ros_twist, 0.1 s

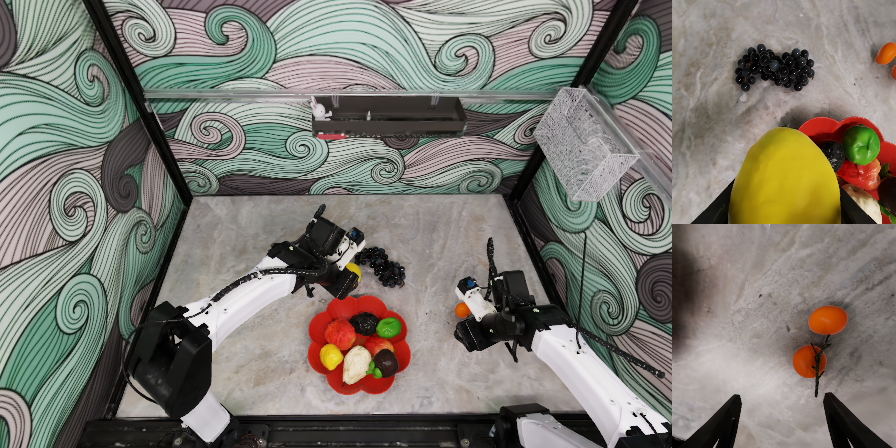R 222 -260 88, 34 17 -93, 40 -92 -2, 68. L 321 38 160, 36 -43 -83, -70 -71 6, 62. Camera -119 59 883, 64 0 -76, 0 -100 0

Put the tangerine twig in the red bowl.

right_twist: {linear: {x: 0.012, y: -0.030, z: -0.014}, angular: {x: -0.03, y: 0.05, z: -0.16}}
right_gripper: {position: 0.069}
left_twist: {linear: {x: -0.036, y: 0.012, z: -0.008}, angular: {x: 0.02, y: 0.03, z: -0.10}}
left_gripper: {position: 0.021}
